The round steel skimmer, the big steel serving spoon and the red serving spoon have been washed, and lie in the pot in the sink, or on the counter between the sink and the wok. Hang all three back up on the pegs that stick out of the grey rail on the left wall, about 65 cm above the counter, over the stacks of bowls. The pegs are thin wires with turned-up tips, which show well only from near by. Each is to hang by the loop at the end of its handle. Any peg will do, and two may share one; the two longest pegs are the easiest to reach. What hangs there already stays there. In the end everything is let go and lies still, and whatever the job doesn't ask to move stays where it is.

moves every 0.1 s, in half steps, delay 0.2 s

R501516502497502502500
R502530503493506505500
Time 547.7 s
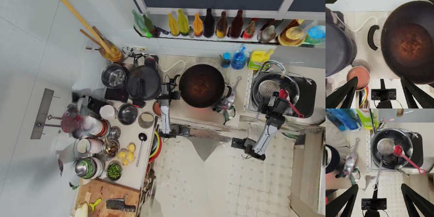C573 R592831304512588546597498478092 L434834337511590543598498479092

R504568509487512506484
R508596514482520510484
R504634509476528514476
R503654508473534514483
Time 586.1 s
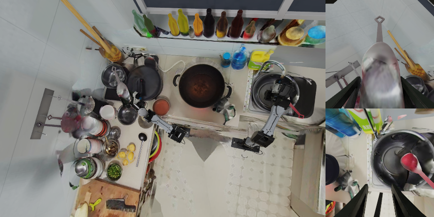C573 R604854327497590544598512483051 L348788327436456563534556575081

R651558416484430463495 L343484370557476484490
R652562411482430464495 L343494366557478487490
R644564406479432466500 L350502368555480491490
R636562405477436467500 L358508370554480494490
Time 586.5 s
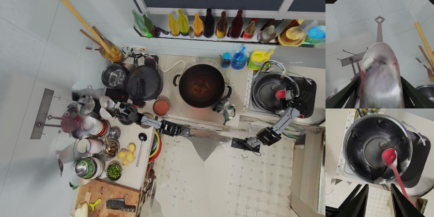C573 R630862314502593537599494510047 L320785307423448538524532592080

R599550426480446475500 L380506391545484498490
R571540441485458481500 L400502409534486500490
R538526466490472490500 L427494434522490504490
R519518482494482495500 L446488450513492505490
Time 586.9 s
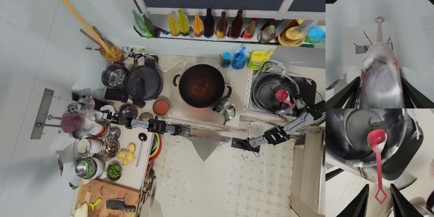C573 R651870300507595530592482536046 L296789289417446516514508599080

R511516492496490498500 L464486466508494504490
R508516494496496501500 L476488476505494504490
R507516493 L483492483
R507516493 L485496486
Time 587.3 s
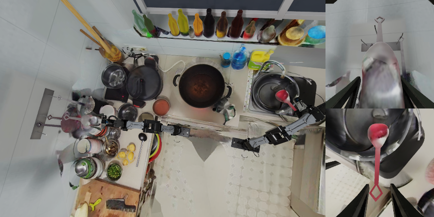C573 R653871298508595529587479545046 L288789282418444508510501600080

R505516494 L486500488
R505510494 L489500488
R504504495 L489500488
L489500488
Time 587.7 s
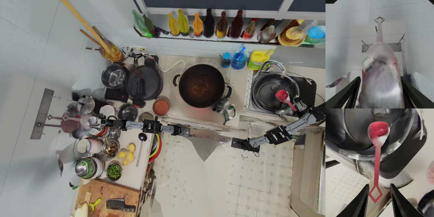C573 R654873298507596528587481546046 L287788281418443508509500600080

L490502490
L495502493
hold
hold
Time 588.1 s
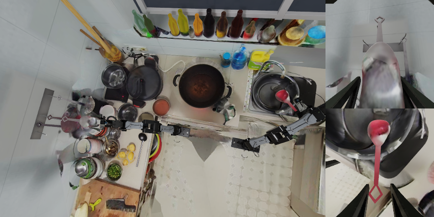C573 R654873297507596527587481545046 L286788280418443506508500600080

hold
R498510501496502498500 L497500500
R497522502492506499500 L495500496
R495542503488512496500 L487504495
R487564502483516500500 L480506492
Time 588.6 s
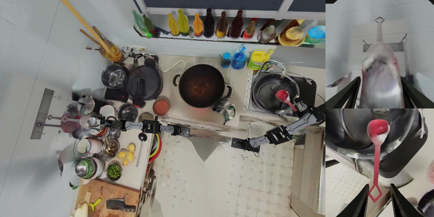C573 R655873297509596527587480545046 L286788280418443506508500600080

R480572502482514503500 L472506495
R480566502486510505500 L469508497499500498490
R483554497491508504500 L468506503
R482546495492506506500 L469506507
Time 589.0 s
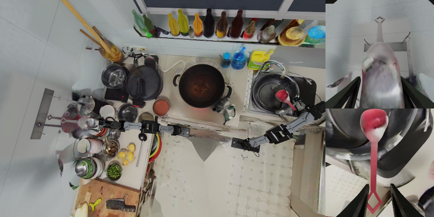C573 R656879298514597521588478541046 L282788278418443505507499600080

R480534499495502506500 L465506512
R481526501496502505500 L461504515
R480524502497500507500 L452504519
R478522500497500507500 L446504521498504501490
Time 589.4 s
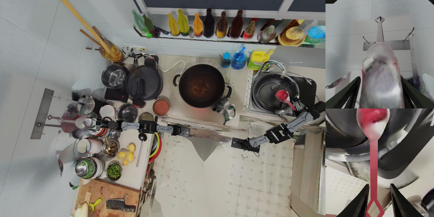C573 R657883297515597519589479540046 L276789278418443505507499600080

R480522502497500507500 L444506522
R480522502497500507500 L447508525
R484514501 L455510527
R490508502 L462510526
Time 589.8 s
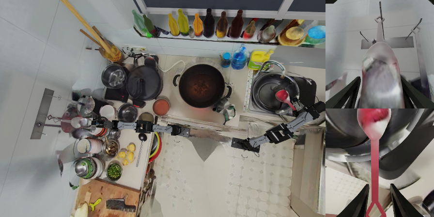C573 R656884297514597518590480540046 L266790279418443505507500600080

R496504501 L476512524
L484514523
L492512520
L493510517
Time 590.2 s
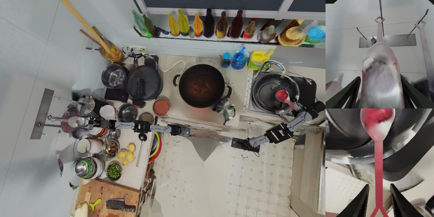C573 R654886297512598518590482540046 L261791281418442506507500600080

L494510516
L495510518
L497510517
L497510517
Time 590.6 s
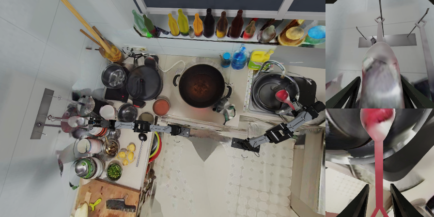C573 R654886297512598518590482540046 L260791281419442506507500600080

L497510517
L498508514
L499506508
hold
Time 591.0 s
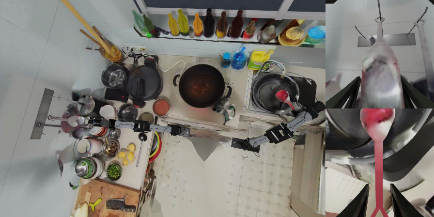C573 R654886297512598518590482540046 L260791282418443506508499600080

hold
hold
hold
L499502498
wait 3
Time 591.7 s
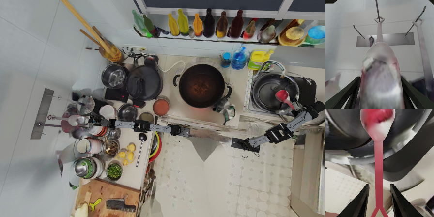C573 R654886297512598518590482540046 L260792283418443507508500600080

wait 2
R500500500500500500460 L499502498499502498514
R500500500500500500460 L499502498499502498512
R498500501500500500477 L500502497500502500510
R500498500500500500487
R500498500500500500487
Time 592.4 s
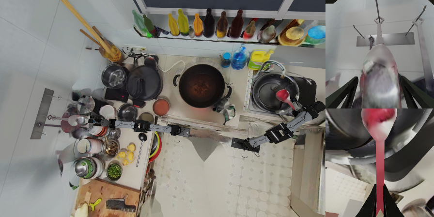C573 R654886297512598518590482540014 L260792283418443507508500600091

R501498502500500500487
L507504500
L516504501
L542506500
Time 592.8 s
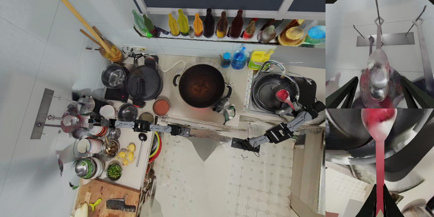C573 R654886297512598518590482540014 L260792283418443507508500600091

L574488497
L620454504498502511500
L650432512496502515500
R503486498 L672424529492504520500
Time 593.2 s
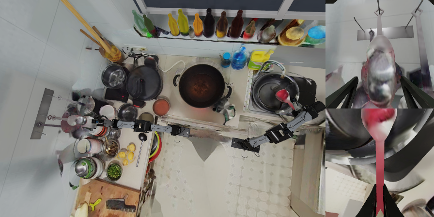C573 R654886297512598518590482540014 L264800283416446507508500600091

R505472497 L682424551487506524500
R511438492 L686432570483508524493
R518410487 L685440576478510525493
R514388488505500494490 L686446577478512528493
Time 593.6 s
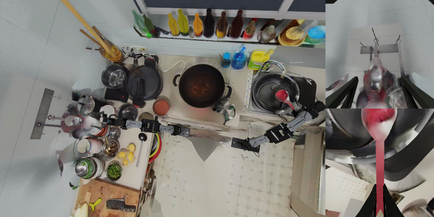C573 R653884297510598516590484540014 L292788286423437510510503599090

R507380485505500494490 L688452576477512530500
R469388495509502499490 L689462575477514533495
R435396509514502502490 L690468572475514534500
R381408525519502509490 L691476567476516536495
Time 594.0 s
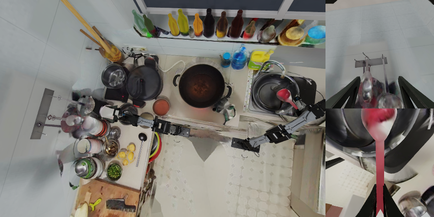C573 R652869296508598515590486540014 L323779298435426521516513598081

R344400543527504511490 L693480563478518538500
R312406546530504515490 L694488555477518540495
R302422538527506525490 L695494549478518542500
R304436530525508532490 L698502539479520547495
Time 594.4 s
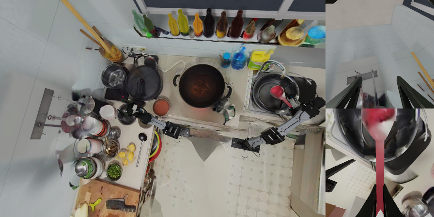C573 R634856299503598521591488541014 L356773308455418534523526594074

R305440524524508534490 L698508532480520548500
R303438515524506537490 L699518519482522554495
R302434507523506540490 L699524512484522557500
R301432495519502545490 L695534500486524561495
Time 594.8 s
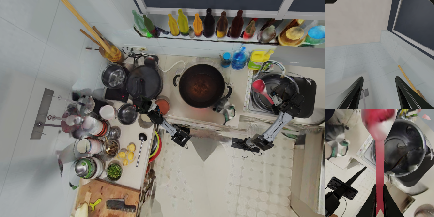C573 R602846306490594531590495542014 L390771314482412545529539587068

R302432485514500549490 L696540490489526564500
R305428473511498554490 L691550476492530569495
R308426463507496556490 L691556462497532573500
R314422450502492559490 L678572454499536576495
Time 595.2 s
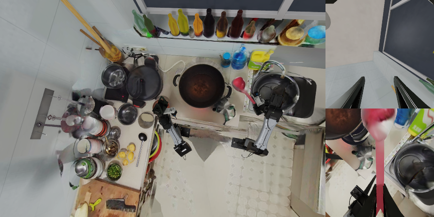C573 R569836306471587539587507548014 L426773310521414546531551580062

R317416445501488560490 L675580436510540581500
R323410436495484562490 L660590422517548581495
R329402427489480561490 L648598411526552579500
R336394419484476560490 L620598406529554570500
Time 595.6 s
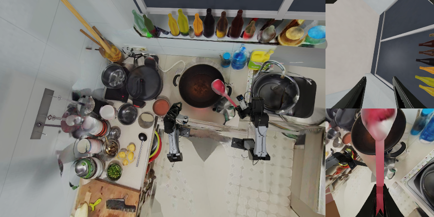C573 R537824300446575537577527558014 L455782301562430535531563571056

R341384416484472560490 L598594402534554562500
R358386416480472555490 L564576421528542544500
R374396417477472548490 L541556437526532530500
R410422438478480535490 L518532463520516515500
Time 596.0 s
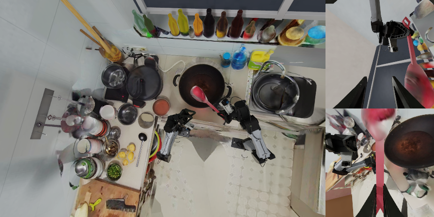C573 R508810289421557522554549569014 L475796287590456505531569566053

R439440455481488525490 L509518481513506508500
R473460475489496515490 L503510493505502504500
R491466487498500511490 L502506496
R501470494504500509490 L500504497
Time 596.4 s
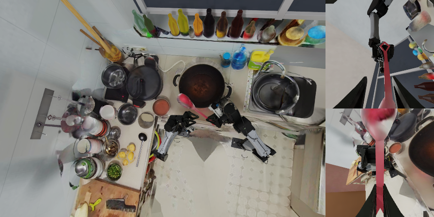C573 R492801280411545506536564568013 L479801282593465492531566569053

R502472496507500510490
R502472496509500509490
R504474495507500507490
R505478494506498505490
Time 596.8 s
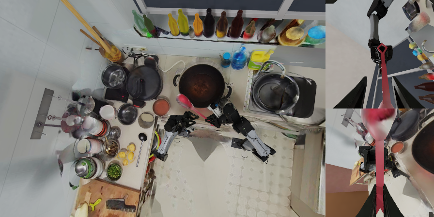C573 R491800279410543505535567565013 L479801281593465491531565569053

R505482494506498505490 L501504502
R504488495505498504490 L501504502
R503494498 L502502503
R504496499
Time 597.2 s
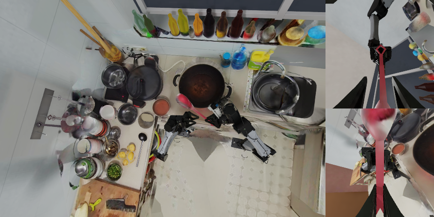C573 R491798279409541505533567567013 L479801281593465491531565569053

R503498500
hold
hold
hold
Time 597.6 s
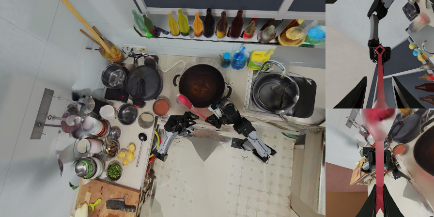C573 R491797278409540505533566568013 L479801281593465491531565569053

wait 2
L499494506
L500490510
L502480520498500497500
L502472530
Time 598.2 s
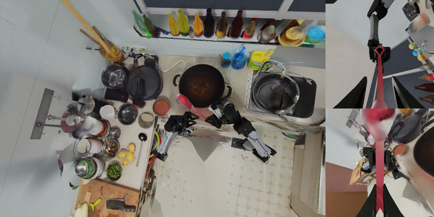C573 R491797278409540505532566568013 L479801281593465491531565569053

L505460538493498497500
L506450537493500500500
L506442530
L507442527
